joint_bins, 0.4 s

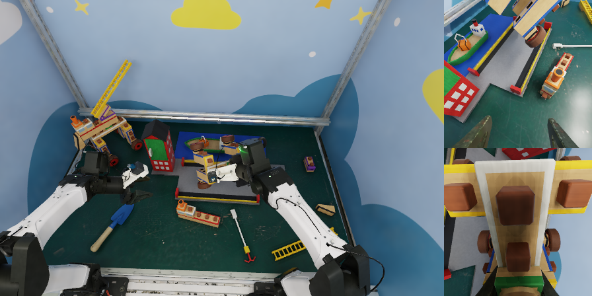R joints 28 78 68 -32 -1 -84, 352 -122 230, 66 35 -67, 64 21 74, 31. L joints -2 76 49 -32 50 53, 294 169 156, 31 -77 -56, -93 -37 -2, 61. Camera -115 -76 901, 62 -1 -78, 3 -100 3

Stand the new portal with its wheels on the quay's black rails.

131 163 176 76 148 149 0 128 127 127 130 128 128 171
